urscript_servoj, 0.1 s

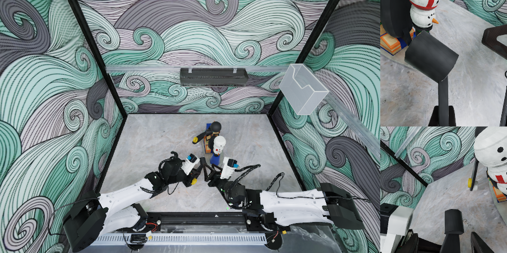R joints 78 65 26 27 50 49, 194 -27 206, 88 45 -14, 27 -73 -63, 54. L joints -46 64 27 5 14 -7, 195 28 129, 38 -77 -51, -80 -55 24, 8. Camera -138 68 869, 66 -1 -75, 0 -100 0
servoj([1.3542, 1.1346, 0.4472, 0.4695, 0.8660, 0.8619]) # right
rq_move(114) # right
servoj([-0.8098, 1.1212, 0.4792, 0.0787, 0.2509, -0.1279]) # left
rq_move(235) # left

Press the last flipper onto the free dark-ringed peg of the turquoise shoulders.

servoj([1.3547, 1.1364, 0.4373, 0.4869, 0.8759, 0.8574]) # right
rq_move(113) # right
servoj([-0.8216, 1.1058, 0.4881, 0.1588, 0.2660, -0.1271]) # left
rq_move(255) # left
